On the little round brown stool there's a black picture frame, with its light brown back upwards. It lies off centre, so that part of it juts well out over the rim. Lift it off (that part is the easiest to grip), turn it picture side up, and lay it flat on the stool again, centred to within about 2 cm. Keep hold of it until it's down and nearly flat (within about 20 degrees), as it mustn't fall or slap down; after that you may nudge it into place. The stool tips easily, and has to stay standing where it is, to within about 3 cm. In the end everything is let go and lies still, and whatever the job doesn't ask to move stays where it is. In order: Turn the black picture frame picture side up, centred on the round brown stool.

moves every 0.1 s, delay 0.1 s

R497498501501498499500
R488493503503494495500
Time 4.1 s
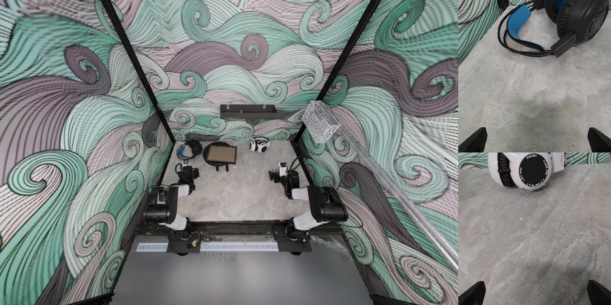C550 R586705377481544588598510517089 L427703379471551581595508529088

R474484505507488489500
R458473507512480483500
R445460508519475478500
R436445508526471474500
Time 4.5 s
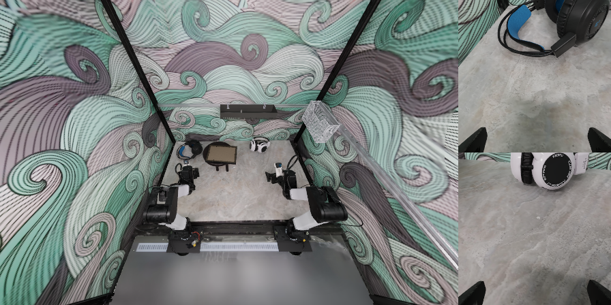C550 R577704376473544586595500530089 L427703379471551581595508529088

R428437504531468472500
R425433497535468471500
R425433489538469471500
R427434481539471473500
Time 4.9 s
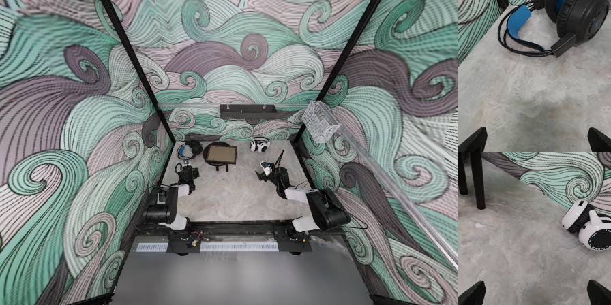C550 R554690376452531582575466557089 L427703379471551581595508529088

R433435477539473476500
R441437475538477480500
R452442475535481484500
R463452478529486488500
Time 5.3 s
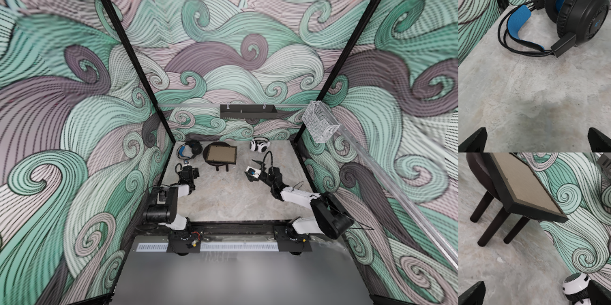C550 R531675367433518572545432558089 L427703379471551581595508529088

R476462485522491492500
R488470494515496496500
R495476499510498499500
R498478501507500501500
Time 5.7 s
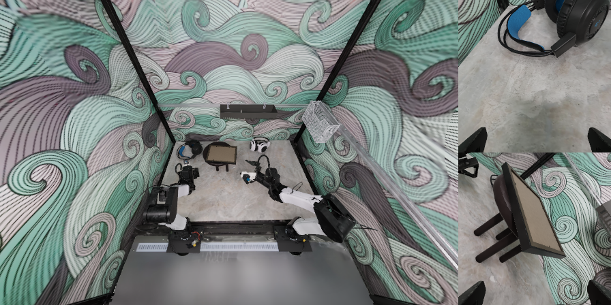C550 R524669362427513567531419550089 L427703379471551581595508529088

R499478501506500502500
R499478501506500503500
R499478501505500503500
R499480501505500503500
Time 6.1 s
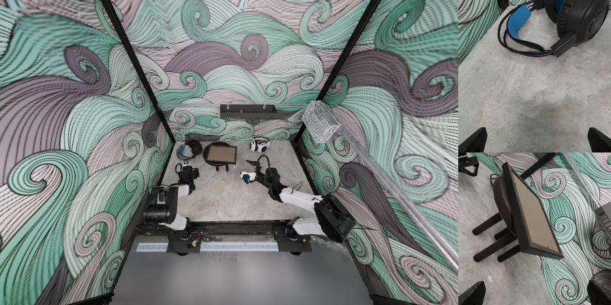C550 R524668362427512567530418548089 L427703379471551581595508529088

R499486501503500502500
R499495501
hold
hold
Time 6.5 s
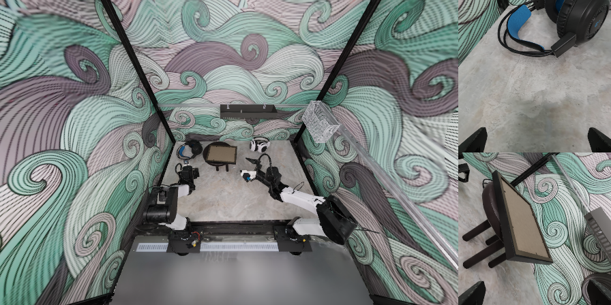C550 R523664363427508567532417545089 L427703379471551581595508529088

hold
R495510503507500495500
R490519507514499490500
R484525512519499486500
R483526515522500484500
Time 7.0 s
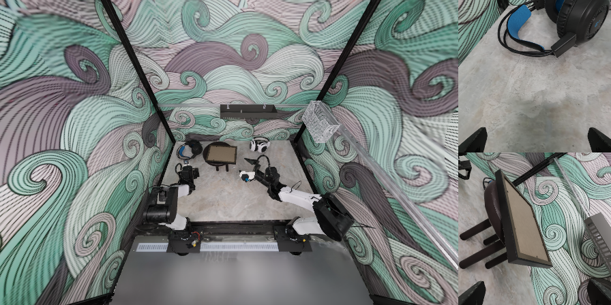C550 R521667364426508567527412540089 L427703379471551581595508529088

R483516516524500485500
R483504516525500488500
R485495516523501491500
R487494513519501492460
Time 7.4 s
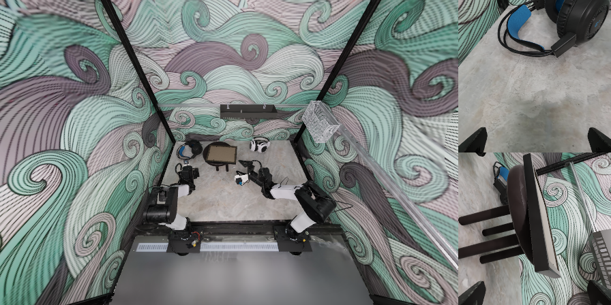C550 R515675368426508567511403524089 L427703379471551581595508529088

R490496511515501493460
R492499510511501494479
R494502509509501495500
R494505508507501495500
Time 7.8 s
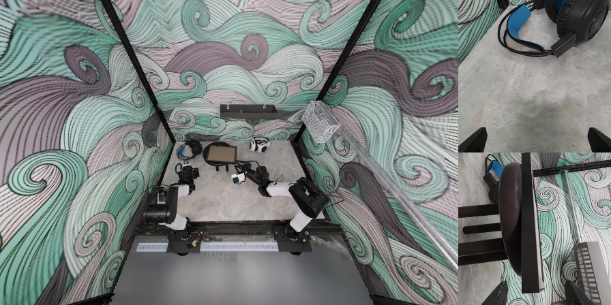C550 R512673372426503567504401510049 L427703379471551581595508529088

R494505507506501496500
R493505507506501496500
R495505506505501497500
R497505504503501498500
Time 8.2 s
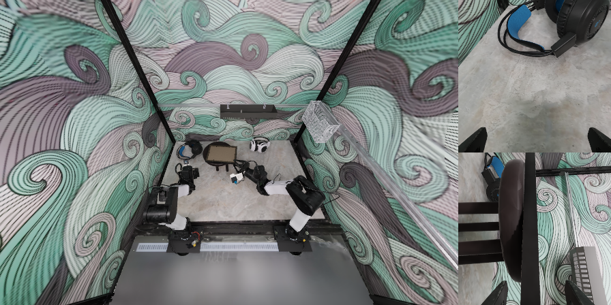C550 R509673374426502567500400504049 L427703379471551581595508529088

R500505503
R500504502
R500504502
R500504502
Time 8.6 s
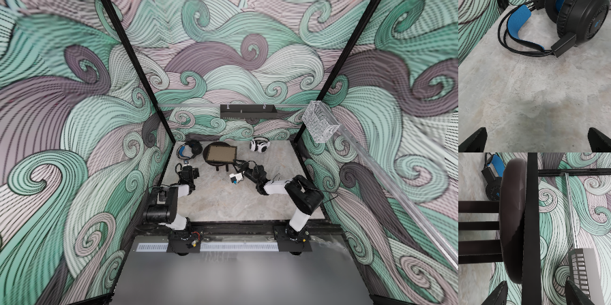C550 R509673374426502567499400502049 L427703379471551581595508529088

R500504502
R500503501
hold
hold
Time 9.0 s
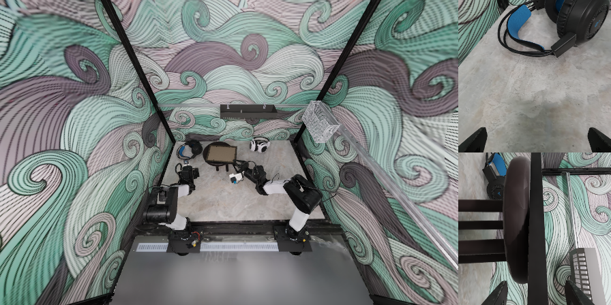C550 R509674375427502568499400502049 L427703379471551581595508529088

hold
hold
hold
hold
R500501500500500500460
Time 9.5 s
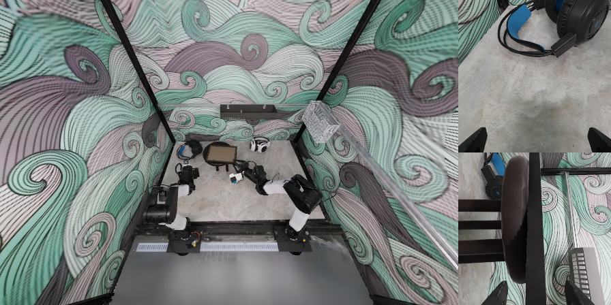C550 R509674375427502568499400501049 L427704379471551581595508529088

R500501500500500500460
R500501500500500500470
R500501500500500500485
R500501500500500500486
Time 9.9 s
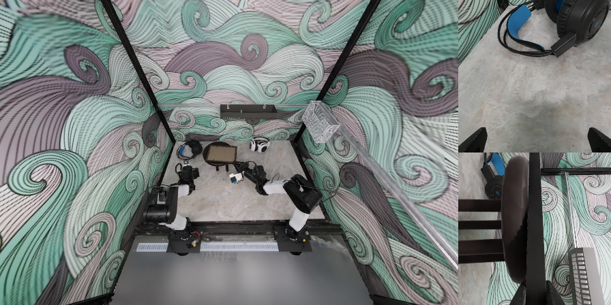C550 R509674375427501568499400501015 L427704379471551581595508529088

R500501500500500500486
R500493500
R500486500
R499470501494500505490
R499454501488499510490
R497436503483499516490
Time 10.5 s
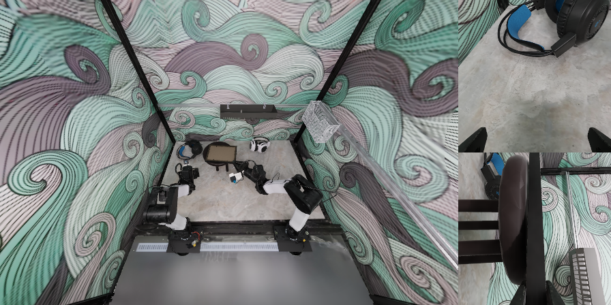C550 R509673375427503568499400504015 L427704379471551581595508529088

R495421504481500521490
R493412506482500524490
R497428502488500520490
R497432502487500520490
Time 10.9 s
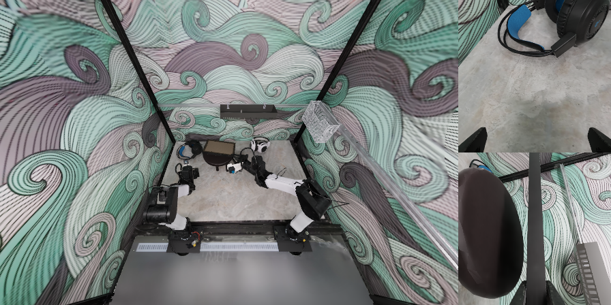C550 R506658379427507568512404523015 L427704379471551581595508529088

R498443501485500521490
R497441502483500523490
R499446499490500520490
R501456497495500515490
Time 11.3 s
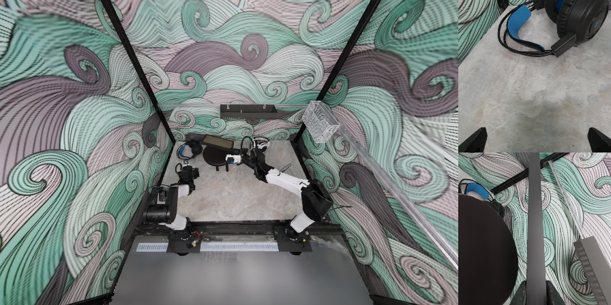C550 R504648381427509567526412539015 L427704379471551581595508529088

R503466495499500511490
R503468495502500509490
R503464495505500509490
R503462495506500509490
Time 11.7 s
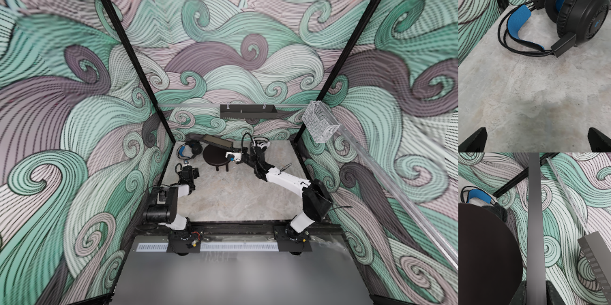C550 R503648381427511567529416546015 L427704379471551581595508529088

R503462495507500508490
R503464495507500507490
R503469496507500506490
R502479497505500504490
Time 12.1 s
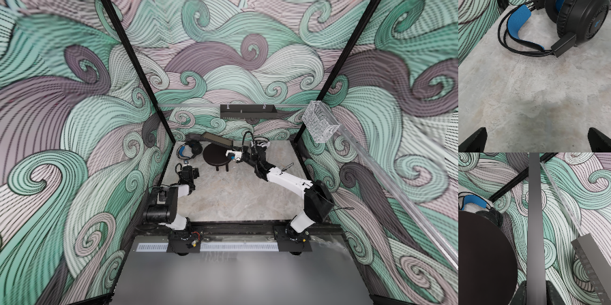C550 R504642381427507568533417544015 L427704379471551581595508529088

R500492500503500502490
R499504501
R499508501
R499509501
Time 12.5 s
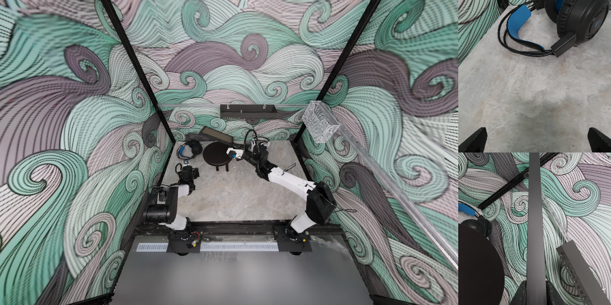C550 R504636380426500568537416540015 L427704379471551581595508529088

R499509501
R499509501
R499509501
R499509501
R499509501
R499509501
R499509502
R499508502
R499508502
R500508501
R500506501
R500503501
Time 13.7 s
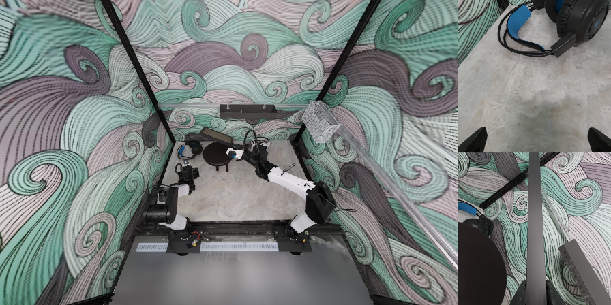C550 R504638380426501568536416541015 L427704379471551581595508529088

hold
hold
R500498500483499515490
R500498500467499531490
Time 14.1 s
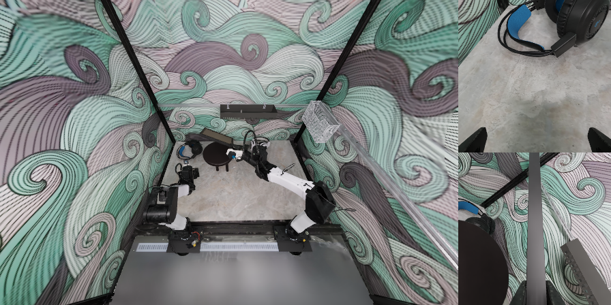C550 R504639380426502568536417542015 L427704379471551581595508529088

R500498500452499544490
R500498500445499551490
R500498500441499555490
R500498500439499556490
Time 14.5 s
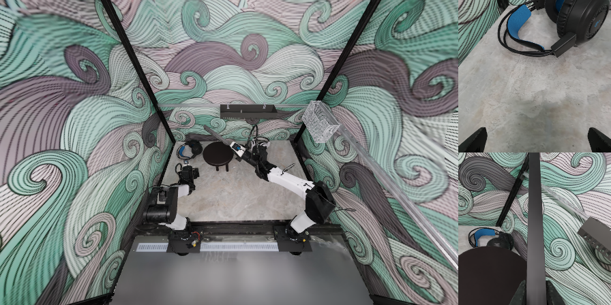C550 R504639380426502568561458568015 L427704379471551581595508529088

R500498500438499557490
R500498500438499558490
R500497500437499558490
R500497500438499558490
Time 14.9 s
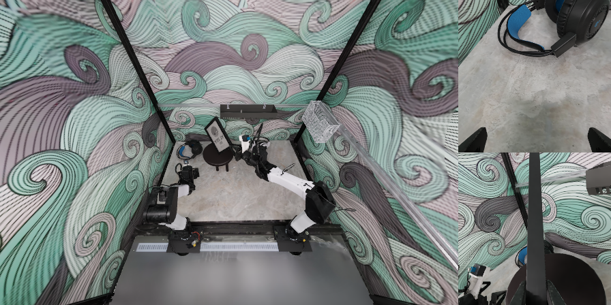C550 R504639380426501567564535569015 L427704379471551581595508529088

R500510500448499548490
R500523500459499537490
R500537500470499528490
R500545500476499522490
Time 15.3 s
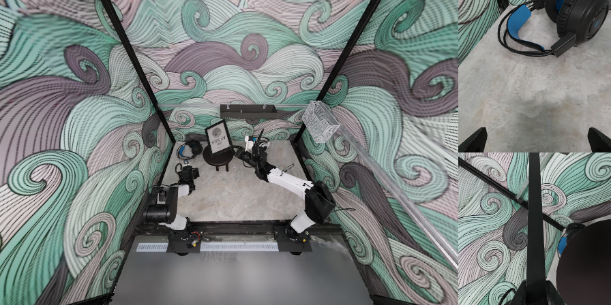C550 R504643380426502568537585538015 L427704379471551581595508529088

R500537500482500518490
R500529500485500519490
R500520500488500520490
R500514500491500519490
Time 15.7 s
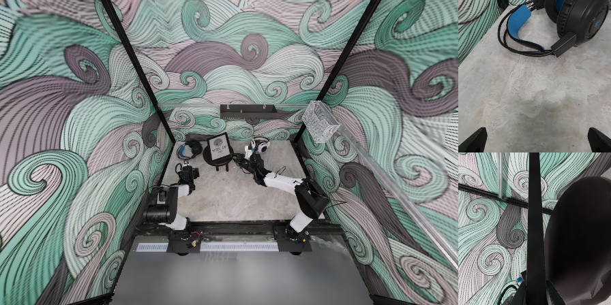C550 R504661380427508567524596515015 L427704379471551581595508529088

R500514500491500518490
R500510500492500516490
R500507500493500515490
R500504500494500513490
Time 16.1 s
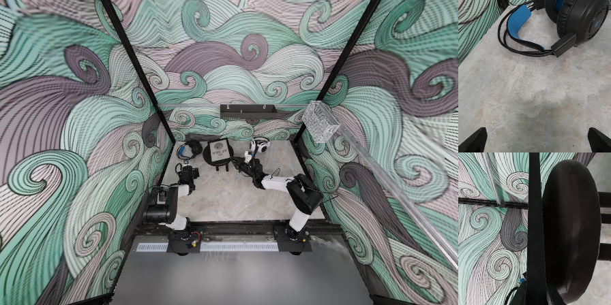C550 R504670380427506568511599503015 L427704379471551581595508529088

R500499499496500510490
R501500499498500507490
R501501499500500504490
R500504500
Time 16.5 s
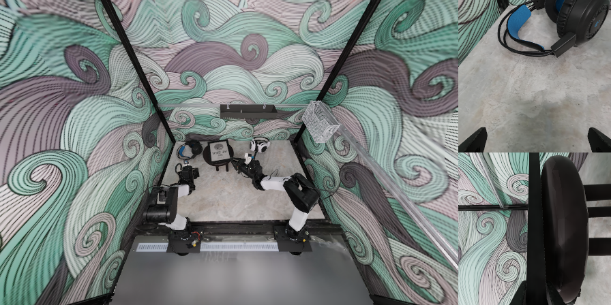C550 R504671380427504568503600498015 L427704379471551581595508529088

R500507500
R500507500
R501508499
R501506499
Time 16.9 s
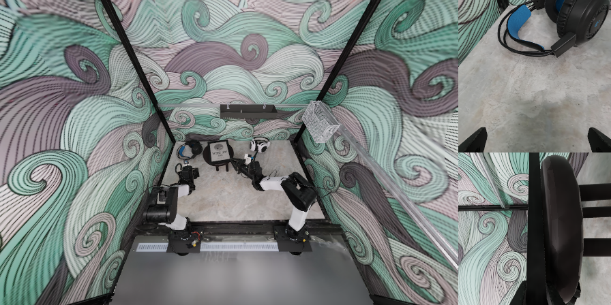C550 R504673380427502568501600499015 L427704379471551581595508529088

R501505499
R501504499
R500504499
R501504500
R500504500
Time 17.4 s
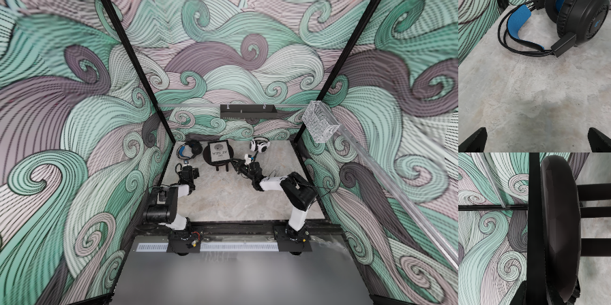C550 R504673380427501568501600499015 L427704379471551581595508529088

R500504500
R500503500
R500503500
R500503500
